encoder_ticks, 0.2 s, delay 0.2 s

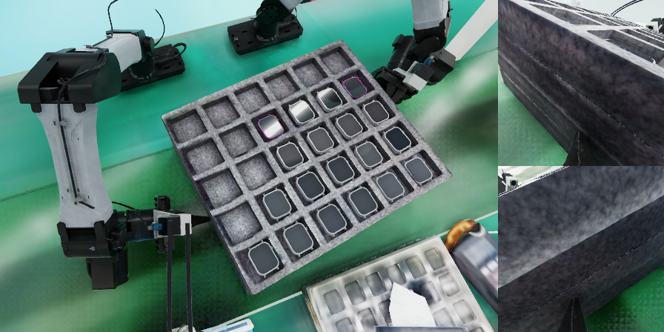R joints -21 142 101 -74 -72 -98, 430 -160 59, 22 94 -28, 91 -30 -30, 0. L joints 44 126 73 -53 75 91, 354 287 72, 62 -74 -25, -69 -67 26, 0. Camera 588 -158 690, -34 18 -92, 39 92 4
1811,3662,3194,1205,1226,927,0,2550,3478,2876,1441,2900,3079,0

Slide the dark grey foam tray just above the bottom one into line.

1832,3661,3195,1182,1222,920,0,2534,3485,2866,1450,2888,3072,0
